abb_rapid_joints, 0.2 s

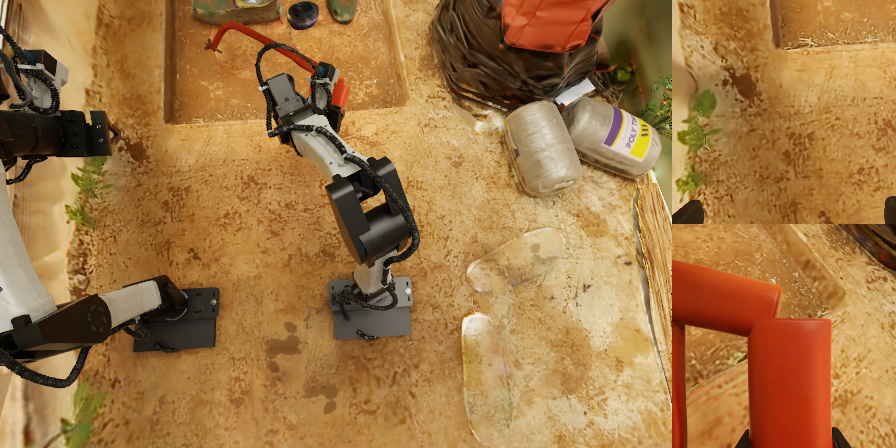R joints 26 103 71 -31 46 37, 419 -163 135, 60 -51 -62, -48 -85 22, 36. L joints 13 77 98 -83 7 12, 279 273 312, 48 -1 -88, -2 -100 0, 94. Camera -36 -118 853, 25 -4 -97, -6 -100 3
T_ROB_R: MoveAbsJ [25.6,102.6,70.9,-30.6,45.9,37.2], vmax, fine, tool0;
T_ROB_R: g_MoveTo 36.1;
T_ROB_L: MoveAbsJ [12.7,77.1,97.7,-82.9,6.7,12.4], vmax, fine, tool0;
T_ROB_L: g_MoveTo 94.0;

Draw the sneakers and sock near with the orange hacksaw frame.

T_ROB_R: MoveAbsJ [24.2,103.1,73.3,-21.4,48.7,34.1], vmax, fine, tool0;
T_ROB_R: g_MoveTo 0.0;
